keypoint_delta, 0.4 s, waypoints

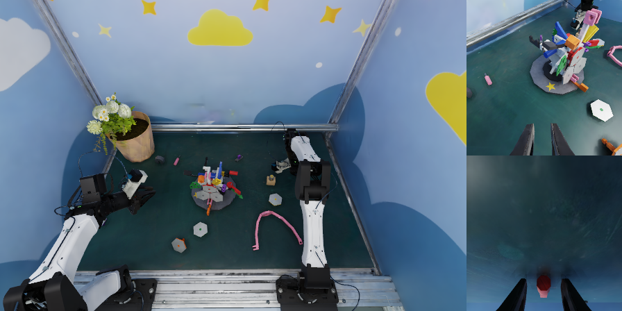R 319 872 612, 37 93 -2, 8 -1 100, 33. L -294 700 407, 65 47 59, 67 0 -74, 19. Camera 889, 0 77 63, 100 0 0

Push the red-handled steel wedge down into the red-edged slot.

R504501500501499533495500467 L500500500497499504503500497
